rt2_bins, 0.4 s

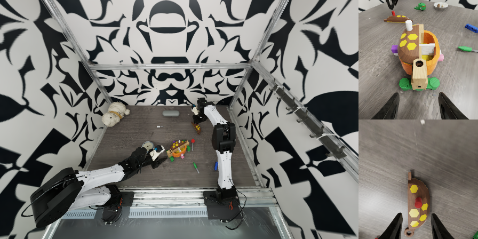R 510 -214 71, 24 11 -96, 42 -91 0, 39. L 227 40 81, 45 -74 -50, -86 -52 -1, 52. Camera -54 -57 801, 63 -1 -78, -1 -100 1

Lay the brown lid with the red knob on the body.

0 129 128 126 128 128 128 148 129 126 128 128 128 128 109
